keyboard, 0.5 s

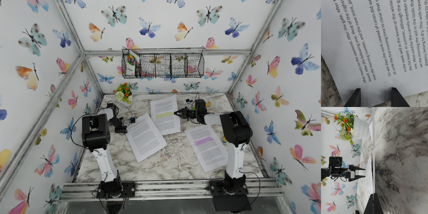R 114 773 577, -89 33 31, 38 92 13, 1. L -249 856 491, 32 94 10, 22 3 -98, 40. Camera 873, 0 77 63, 100 0 0

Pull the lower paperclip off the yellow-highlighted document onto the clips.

R> a1 r6 i1 j1 x1 L> a1 r47
